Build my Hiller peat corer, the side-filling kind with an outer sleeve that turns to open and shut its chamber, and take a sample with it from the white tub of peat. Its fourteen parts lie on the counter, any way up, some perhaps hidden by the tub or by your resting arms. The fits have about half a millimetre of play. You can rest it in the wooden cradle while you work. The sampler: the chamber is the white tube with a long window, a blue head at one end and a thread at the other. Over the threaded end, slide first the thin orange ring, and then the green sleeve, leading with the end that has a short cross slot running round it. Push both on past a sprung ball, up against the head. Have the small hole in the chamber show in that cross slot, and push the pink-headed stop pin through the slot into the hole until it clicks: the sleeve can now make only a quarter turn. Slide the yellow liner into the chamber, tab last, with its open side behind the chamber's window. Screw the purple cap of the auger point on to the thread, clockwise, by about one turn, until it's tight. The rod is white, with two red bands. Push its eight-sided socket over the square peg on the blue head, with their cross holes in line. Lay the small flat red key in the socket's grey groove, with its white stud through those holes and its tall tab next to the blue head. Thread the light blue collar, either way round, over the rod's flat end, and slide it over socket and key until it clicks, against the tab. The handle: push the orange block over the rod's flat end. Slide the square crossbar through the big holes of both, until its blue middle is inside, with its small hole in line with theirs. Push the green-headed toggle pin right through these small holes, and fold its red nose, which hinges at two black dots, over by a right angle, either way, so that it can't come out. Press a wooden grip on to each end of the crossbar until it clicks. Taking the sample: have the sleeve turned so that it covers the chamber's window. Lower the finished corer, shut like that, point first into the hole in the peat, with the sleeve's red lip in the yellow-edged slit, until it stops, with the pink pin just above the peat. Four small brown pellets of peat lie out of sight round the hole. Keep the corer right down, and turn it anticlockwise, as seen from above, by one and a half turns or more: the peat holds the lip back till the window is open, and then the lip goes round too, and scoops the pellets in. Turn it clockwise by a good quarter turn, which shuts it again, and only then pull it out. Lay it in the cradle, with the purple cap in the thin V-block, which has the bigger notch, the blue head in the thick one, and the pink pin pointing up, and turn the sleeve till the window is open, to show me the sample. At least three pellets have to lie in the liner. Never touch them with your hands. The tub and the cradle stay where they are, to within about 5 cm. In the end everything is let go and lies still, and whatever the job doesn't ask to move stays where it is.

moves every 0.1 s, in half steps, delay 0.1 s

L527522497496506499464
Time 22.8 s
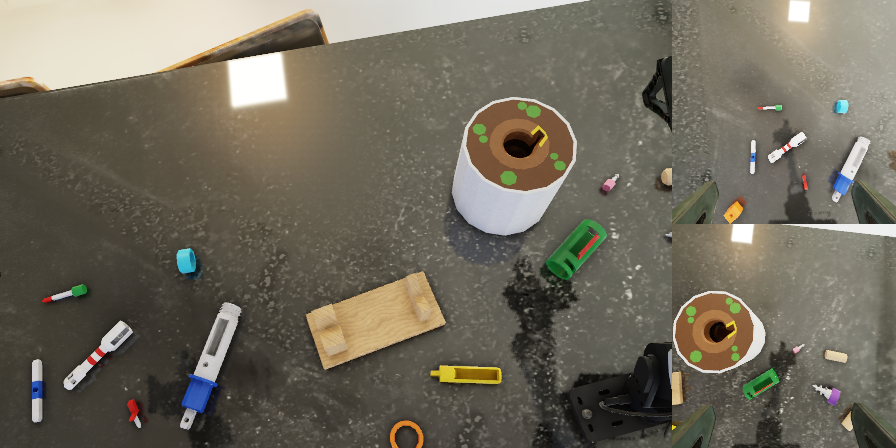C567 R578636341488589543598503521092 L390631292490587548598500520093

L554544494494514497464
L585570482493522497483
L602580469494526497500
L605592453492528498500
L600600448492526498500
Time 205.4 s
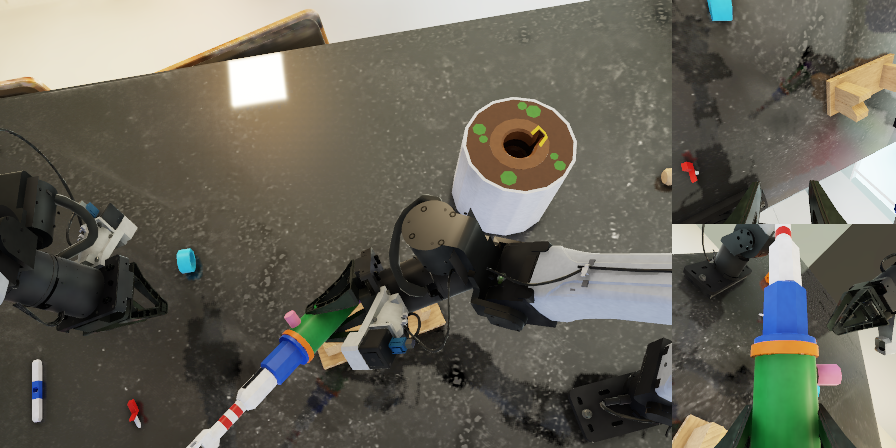C567 R476673287411536473456440567040 L426672291544590497589457513034

R526518438469492482490 L391594389458476561500
R519506457480492490490 L401584391460480557500
R514498470489492496490 L425576416473486546500
R514496472492492498490 L446572441483492533500
R514496472492490498490 L465546461490496522500
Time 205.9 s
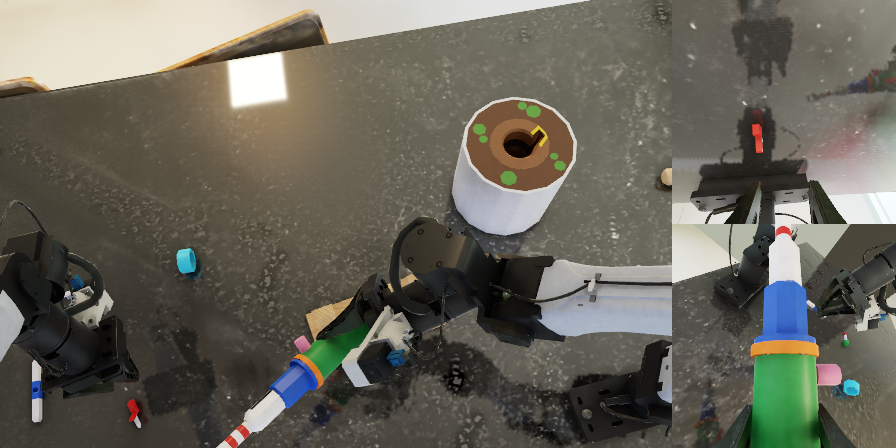C567 R479677281414541469451454574040 L412690274519596478594488532034

R514496472492490498490 L476524469491496515500
R511498474494490501490 L480510478494498511500
R508500479496492501490 L483508480496498509500
R505500487496494501490 L485508481496498509500
R501496494 L485508481494498509500
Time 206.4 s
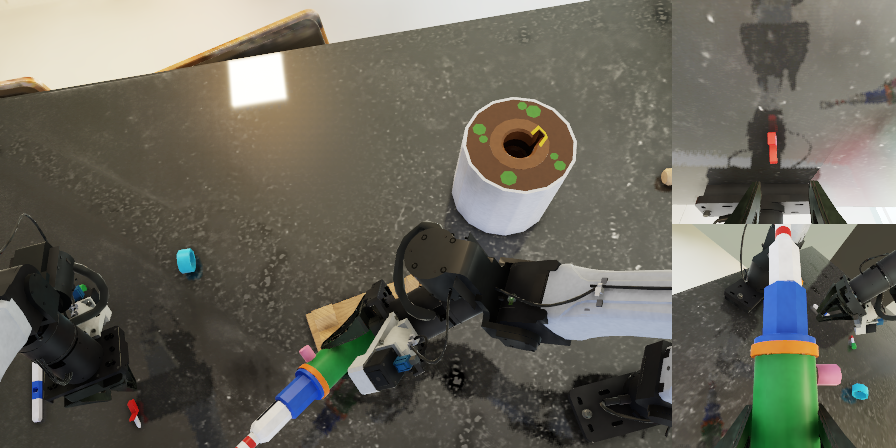C567 R481677278415540465449456574040 L410694272515596476594494533034

R498494498 L488504488497498507500
L491502494
L495500495
hold
hold
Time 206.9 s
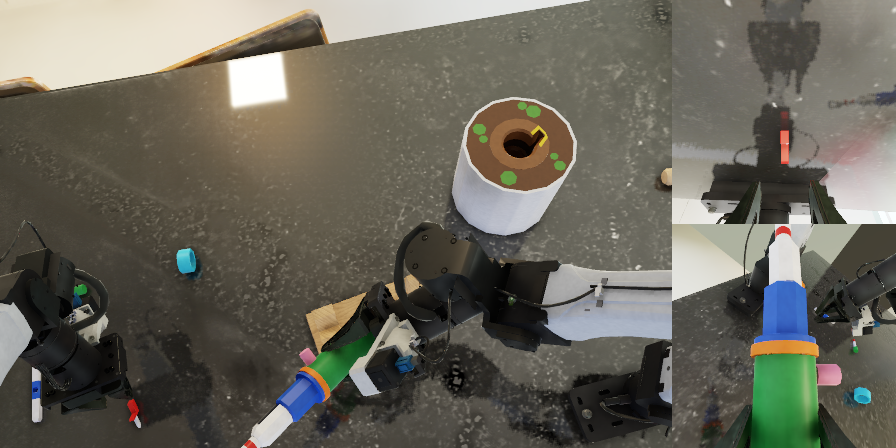C567 R481676277416539464448457574040 L408695270512596473594498534034

hold
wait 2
L502514498
L503528496
L503538493
L504538491
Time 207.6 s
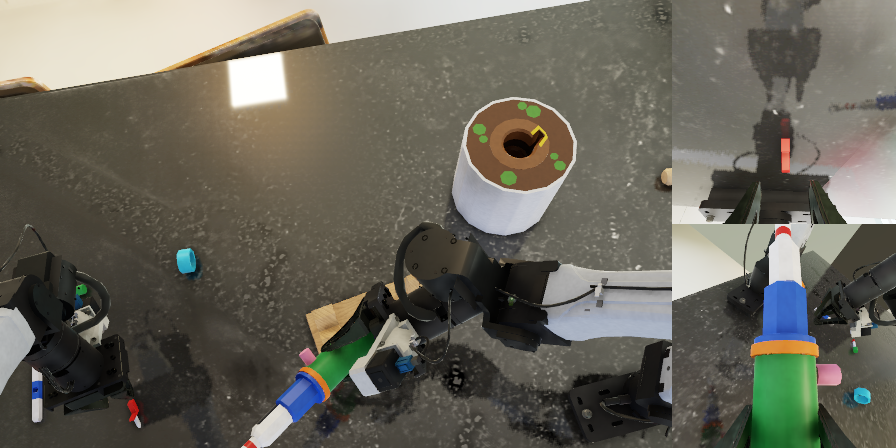C567 R481676277415539464448457574040 L408698270511596476594498534034

L504528491
L504526489494498499500
L504528491494498499500
L504528491492500498500
L503520493492500498500
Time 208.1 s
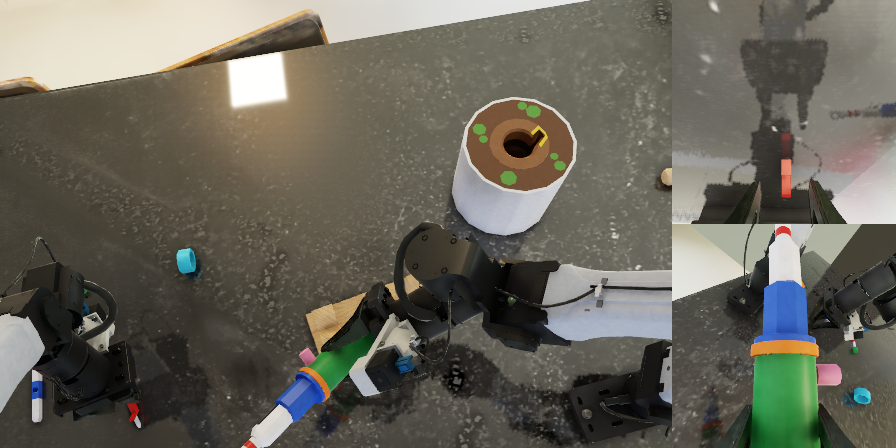C567 R481676277415539464448457574040 L408702269511597477594498534034

L503518493494500499500
L503520493
L504524491494500499500
L504522491492502498500
L503518493492502498500
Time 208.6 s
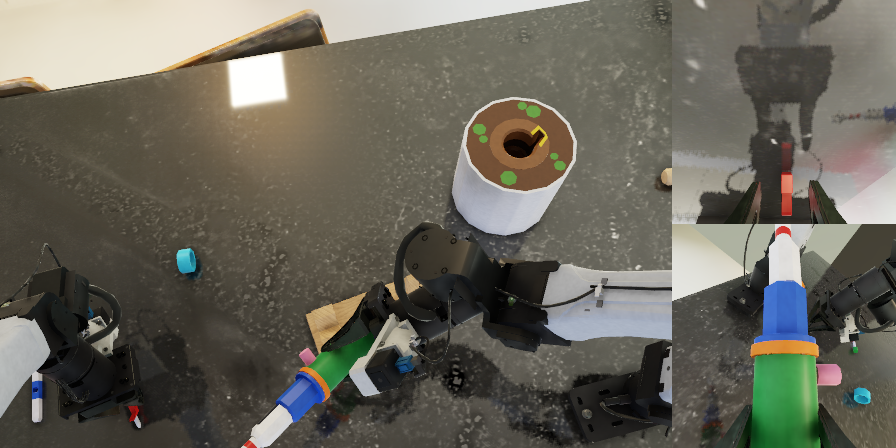C567 R481676277415539464448456574040 L408706269511597477594498535034

L503512494494502499500
L503508494494502499500
L503508494494502499500
L503508494494502499500
L503508494494502499500
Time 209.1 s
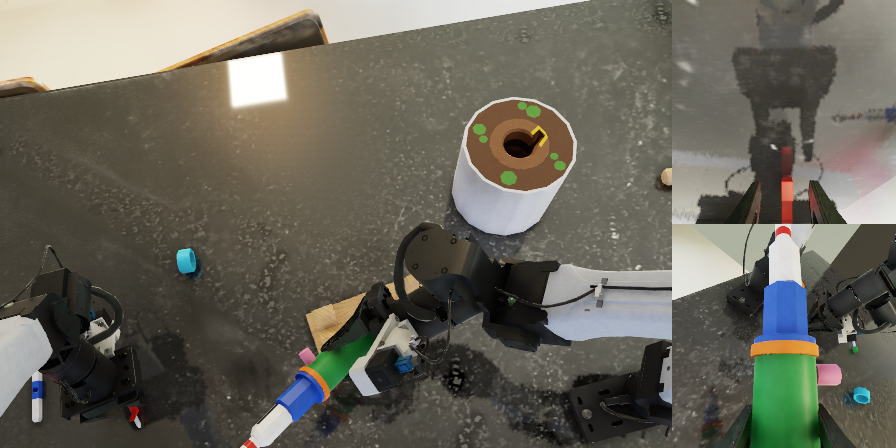C567 R481676277415539464448456574040 L409706269511596476594498535034

L503506496
hold
hold
hold
hold
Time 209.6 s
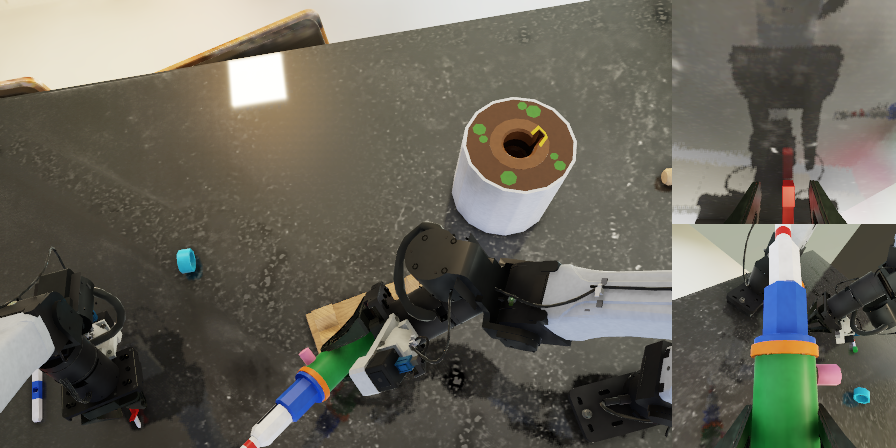C567 R481676277415539464448456574040 L409707268511596474594499535034

hold
L500500500500500500466
L500500500500500500466
L500500500500500500490
L500500500500500498494
L500500500500500498494
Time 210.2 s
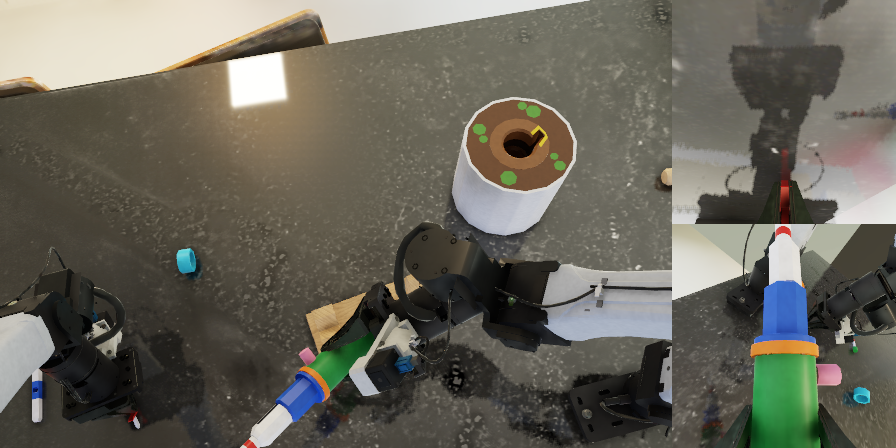C567 R481676277415539464448456574040 L409707268511596474594499535007

L500500500500500498494
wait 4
L504466503
L503434505
L540408534518504483494
L575400574537508466494
L617396578545514448494
L640396568541518435494
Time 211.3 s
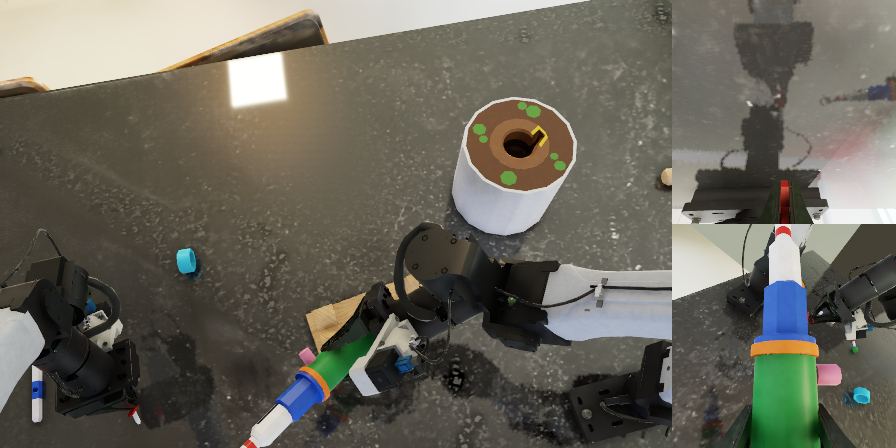C567 R481676277415539464448456574040 L417694271522595478594486530007

L651386552538520428494
L655376542537520424494
L654364526536522421494
L650354513534522419494
L635352496529522422494
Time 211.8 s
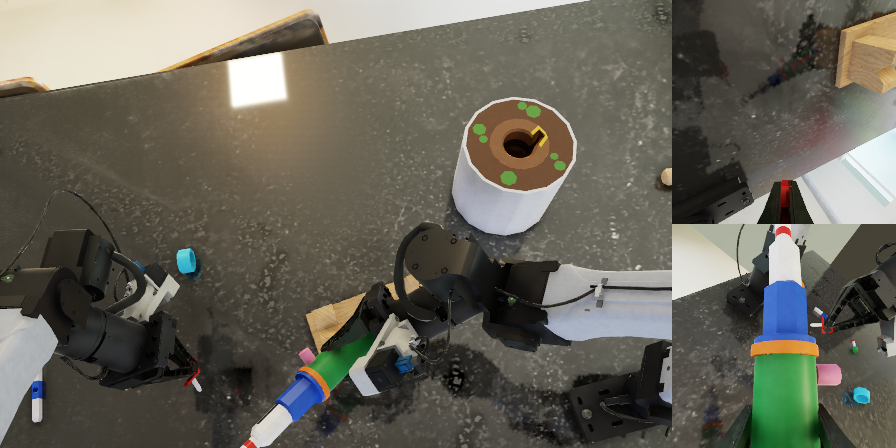C567 R481676277415539464448456574040 L443676277558581489582443510007

L622354483525522425494
L599380472518520438494
L582404465514516450494
L554432474510510467494
L532450484506502479494
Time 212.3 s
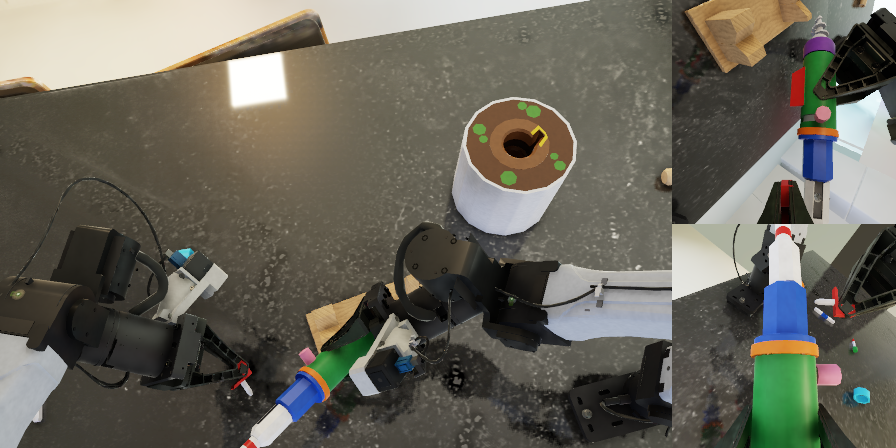C567 R481676277415539464448456574040 L459661273578561487561421495007

L516468491501500486494
L512474492500500490494
L510476492502500490494
L509478494502500492494
L507482493502500492494
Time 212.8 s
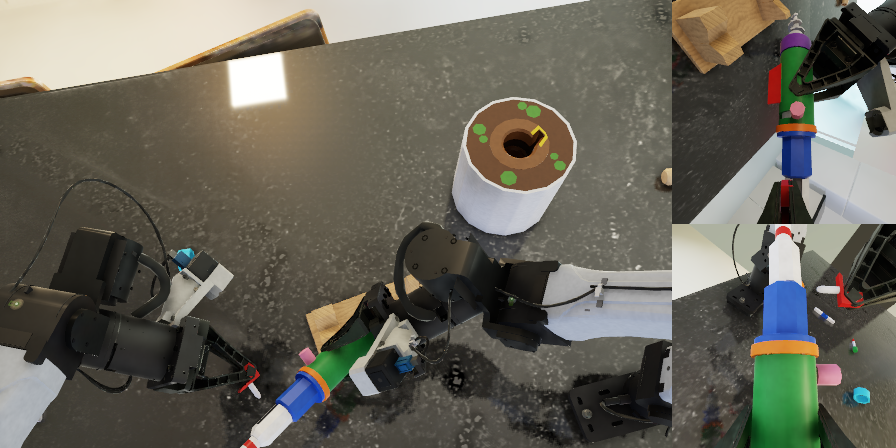C567 R481676277415539464448456574040 L461658272581557487556418494007

L505488497
L502492498
L500496500
hold
hold
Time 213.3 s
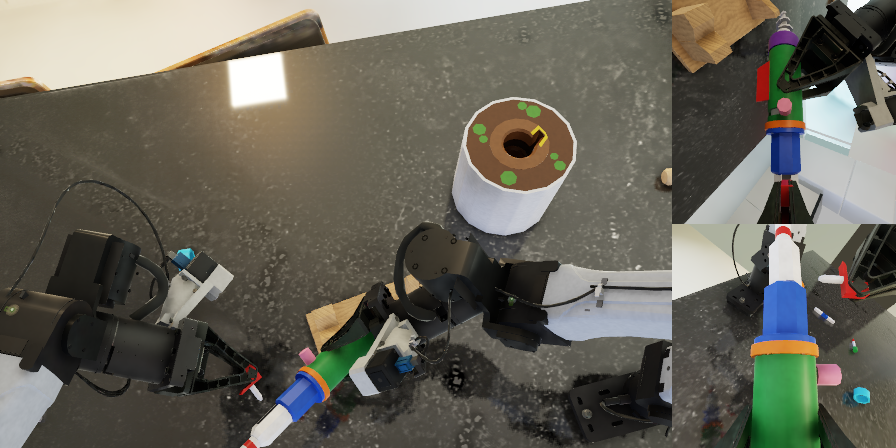C567 R481676277415539464448456574040 L462657271583554487554416494007

hold
L501500496506498501494
L502500490508496500494
L501504486508494500494
L501516482
L503522482493496503494
L503522486491498504494
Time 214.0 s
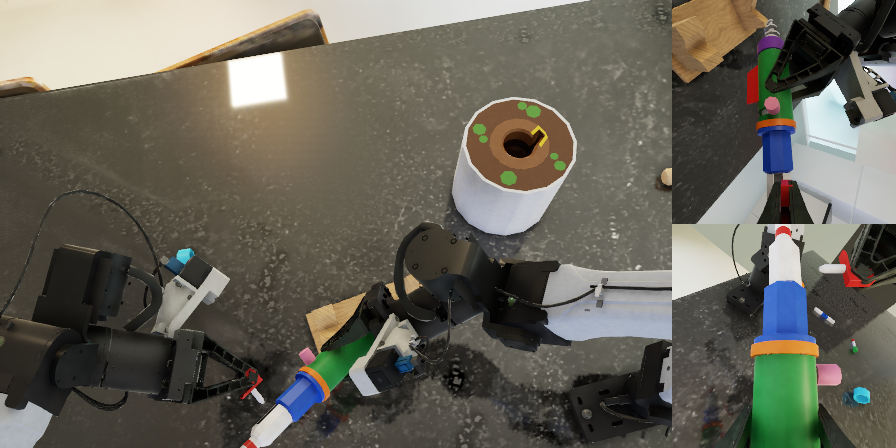C567 R481676277415539464448456574040 L462655270584553493552416488007

L500520492491498504494
L498518498493498505494
L498518498495498505494
L498518498495498505494
L496518497495498505494
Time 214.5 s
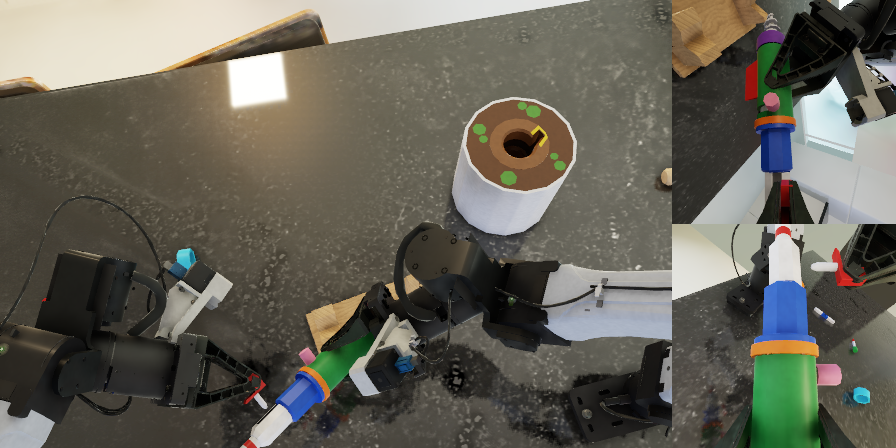C567 R481676277415539464448456574040 L463655269584553493552415490007

L496514499
L498510502
L498506502
L498504500
hold
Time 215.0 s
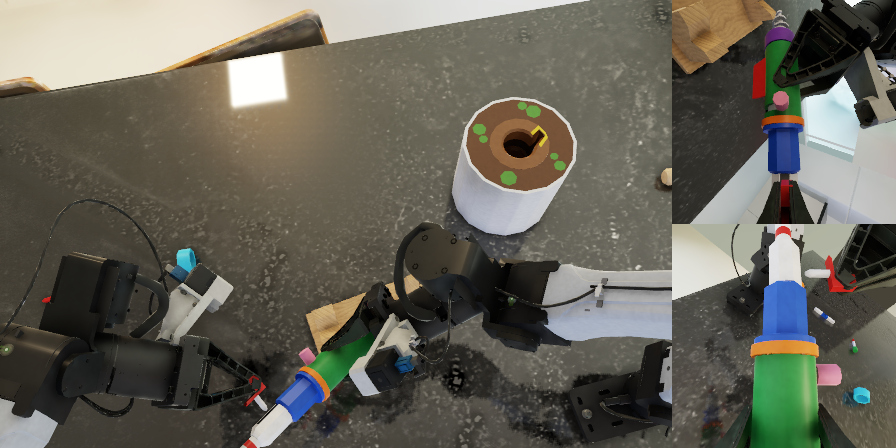C567 R481676277415539464448456574040 L463657268583555493554416492007

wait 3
L502502500
L502502498
L502502498
L503502496
L505500497
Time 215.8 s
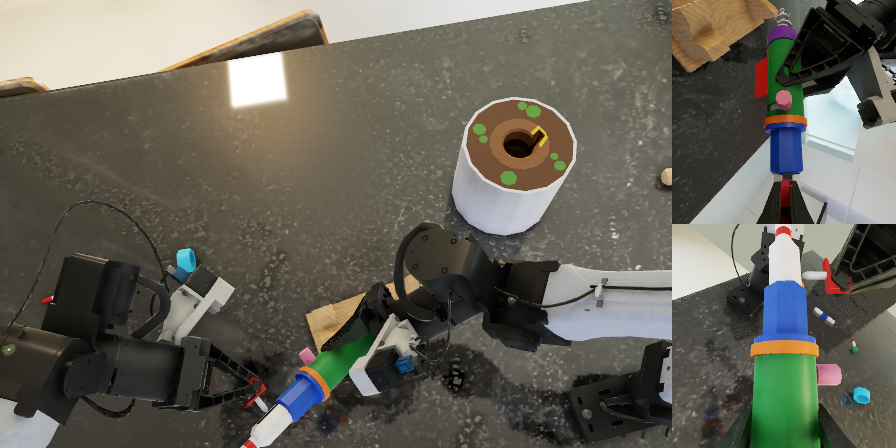C567 R481676277415539464448456574040 L463658268583555492554416492007

L505500495
L503498494
L503498494
L503498496
L505500497
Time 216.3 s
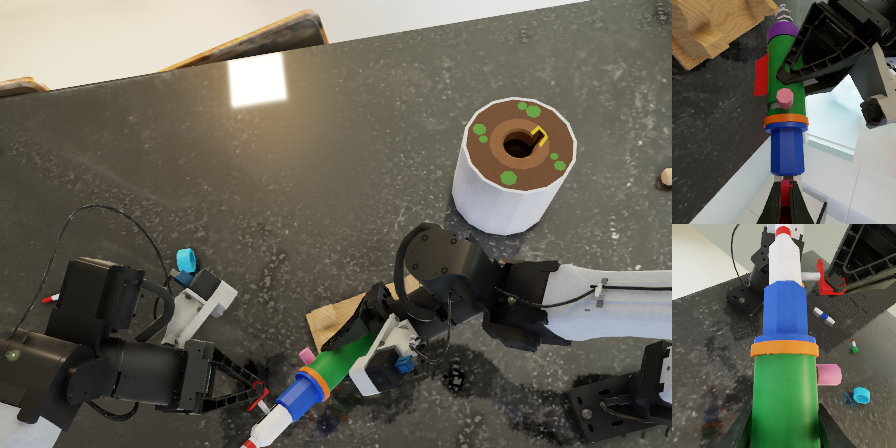C567 R481676277415539464448456574040 L464658267583555492554416492007

L503498496
hold
hold
hold
hold
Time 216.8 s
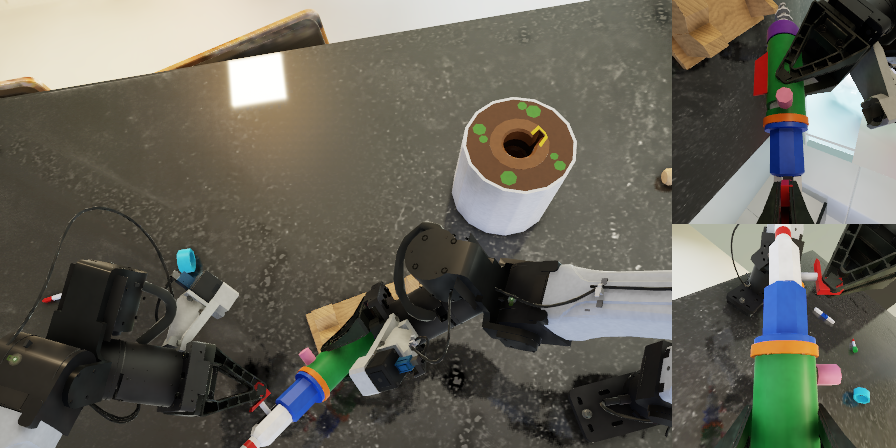C567 R481676277415539464448456574040 L464659267583555492554416493007

hold
hold
hold
hold
L502500500
L502502500
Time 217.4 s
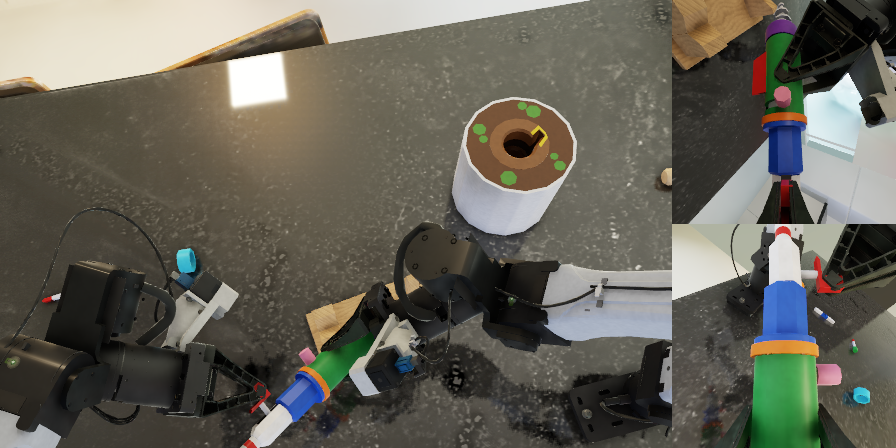C567 R481676277415539464448456574040 L464658267583555492554416492007

L502502498
L503504496
L505504493
L508508489
L510508490
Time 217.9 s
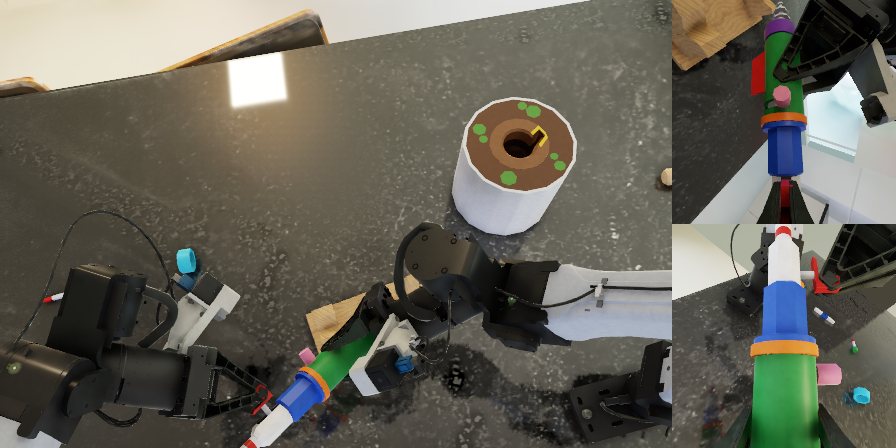C567 R481676277415539464448456574040 L465659266583555493554416491007

R499500504 L511510488
R499498506 L510508490
R499498506502502500490 L508508491
R497496507 L505506495496500501494
R496494511502504502490 L503504496
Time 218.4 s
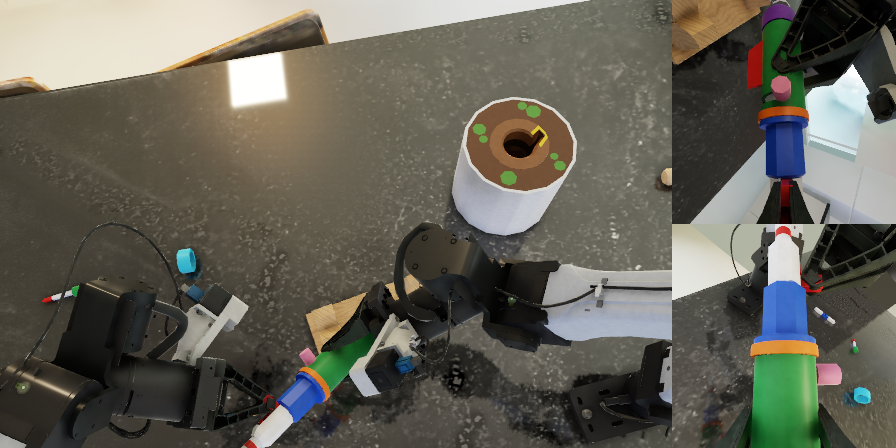C567 R481676277416539464448456574040 L466660264583555493554416491007

R496492511 L503502496
R494494511 L503502496
R494494509 L503502496
R494494509 L503502496
R494494511 L502502498
R496494511
R494494509
R494494509
R494494509 L501502496
R494494509 L499502494
R495494507 L500502492
R495494507 L500502492
R495494507 L500502492
R497494507 L500502492
R497494506 L500502492
R497496506 L500502492
R497496506 L500502492
R497496506 L500502492
R497496506 L500504492
R497496506 L500504492
R497496506 L500504492496502499523
R497496506 L500504492496502499523
R497496506 L500504492496502499516
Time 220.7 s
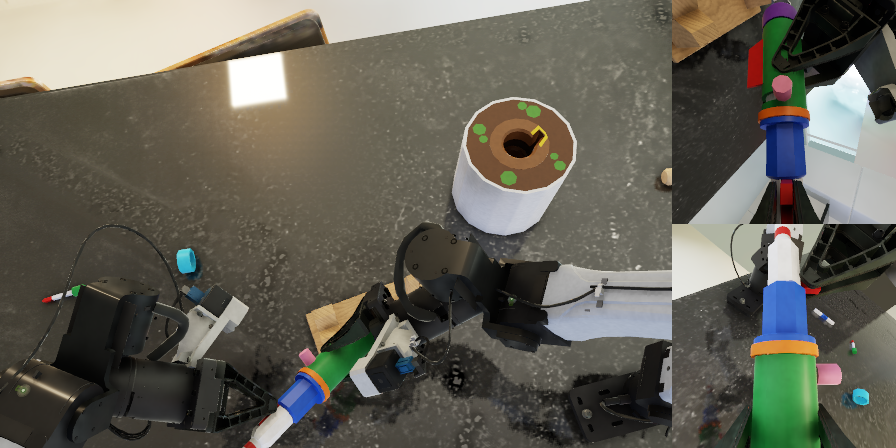C567 R480675278415538465450455574039 L467660263583555492554416491021

R505510495 L499502496
R511514486501492496490
R511516484501492496490
R511514484501492496490 L486490508504498501500
R509512483500492498490 L475480515506498501500
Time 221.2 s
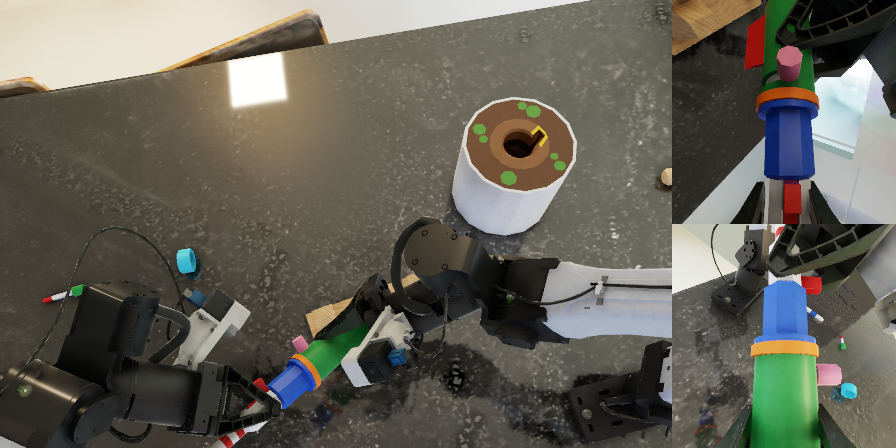C567 R479674280413538469453455576039 L466661262583555490555416493029

R509510485500492498490 L464472538520502502500
R507508487500492500490 L457468563536506503500
R507508487500494500490 L448484602563518510500
R507508487500494500490 L440500629584530518500
R506498520502514490490 L429518645595544525500
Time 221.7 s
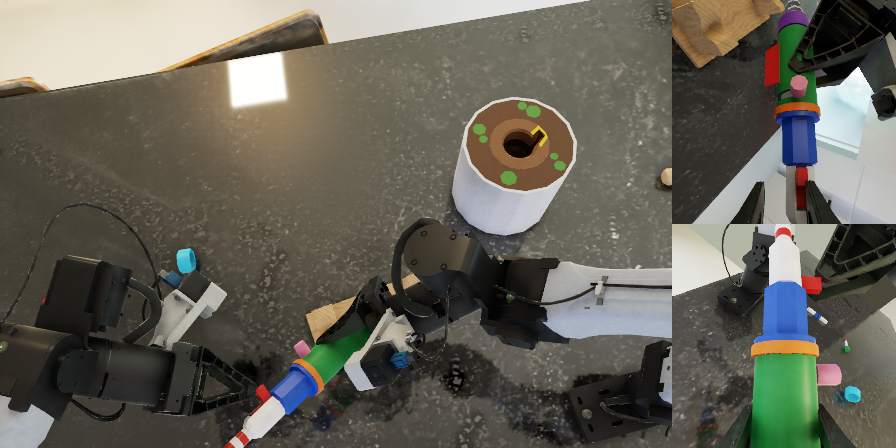C567 R479674279414538466450454574040 L459659270582557493556418486029

R504486552503532482490 L419530645598552531500
R512452594510556478490 L407542641593558534500
R509406632521576484490 L400548635590562538500
R529374654529590487490 L391556630586564539531
R551368659531596488490 L385562622582568540531
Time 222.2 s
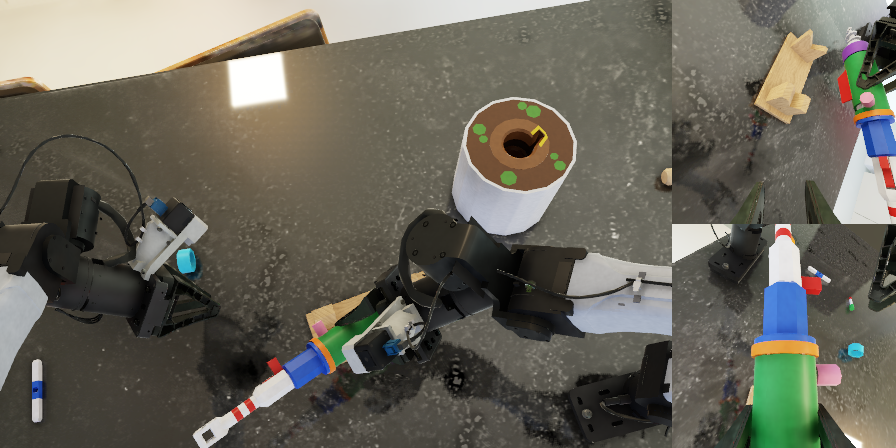C567 R486674287419557484457463582040 L443670296571571501555446436038

R582378646529594485490 L379570611574570539514
R602386636530594483490 L376576604568570540500
R610392617529586487490 L381578589560568536500
R610392605530580492490 L387576576552564535500
R599404587529568496490 L422570556540548526500
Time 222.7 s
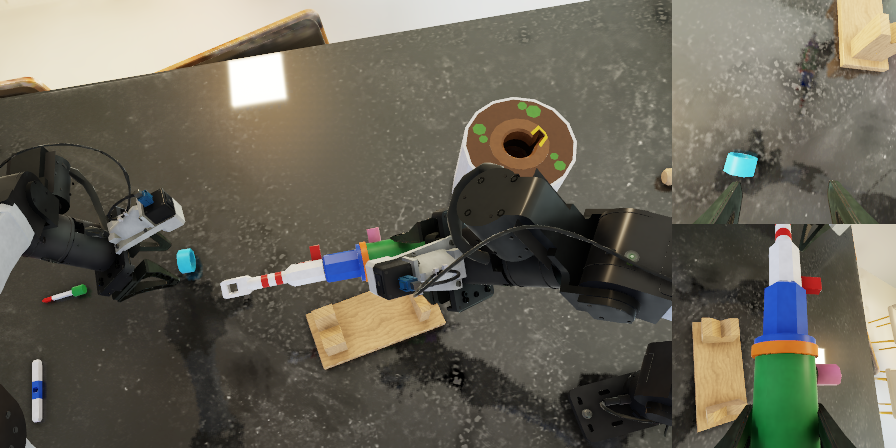C567 R506656309436570532493453588040 L420689317557582503526486404060

R591414575527560497490 L454568540529534520500
R562436557520544500490 L477540526518520514500
R538450546516534503490 L484522511509510508500
R521460537513526505490 L487512504503504505500
R516466532509522504490 L489510504
